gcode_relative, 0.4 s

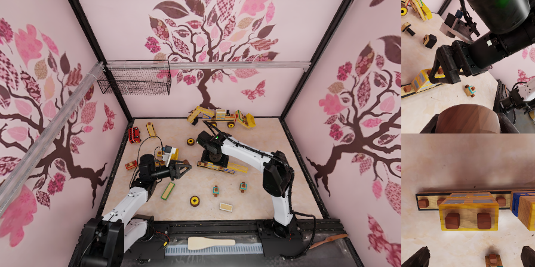R 306 -20 113, 18 -3 -98, -27 -96 -2, 86. L 244 120 198, 33 -93 -15, -66 -34 67, 51. Camera -123 63 887, 63 -1 -77, -2 -100 0

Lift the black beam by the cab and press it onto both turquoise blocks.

T1 G91 G1 X-0.6 Y0.3 Z0.5 A-0.1 B-0.1 C0.1 S86.9
T2 G91 G1 X0.0 Y0.0 Z0.0 A0.0 B0.0 C0.0 S37.3
